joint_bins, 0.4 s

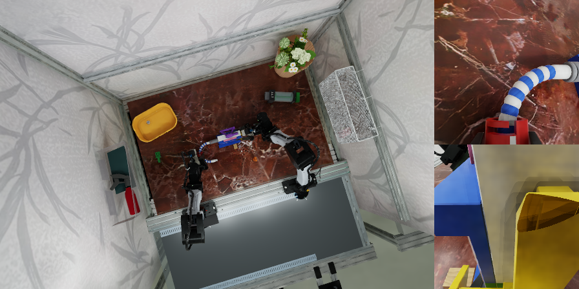R joints 18 126 60 27 -67 -38, 367 -26 52, 0 97 -24, 100 0 1, 41. L joints -12 83 20 20 9 -16, 315 214 40, 68 -29 -68, -11 -95 29, 33. Camera 285 116 1378, 5 -1 -100, -27 -96 0

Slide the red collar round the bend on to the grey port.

128 128 128 128 128 128 81 141 138 140 119 154 158 63
